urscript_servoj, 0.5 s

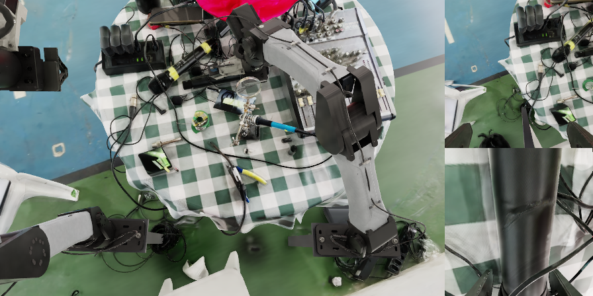R joints 32 139 116 -53 5 -72, 454 -43 20, 25 6 -97, 94 22 25, 55. L joints 13 77 98 -85 6 11, 272 356 312, 46 0 -89, 2 -100 1, 92. Camera -13 22 803, 29 0 -96, 2 -100 0
servoj([0.5569, 2.4302, 2.0206, -0.9214, 0.0854, -1.2548]) # right
rq_move(103) # right
servoj([0.2258, 1.3390, 1.7183, -1.4780, 0.0997, 0.1838]) # left
rq_move(0) # left

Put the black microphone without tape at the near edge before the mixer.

servoj([0.5586, 2.4300, 2.0224, -0.9218, 0.0880, -1.2530]) # right
rq_move(219) # right
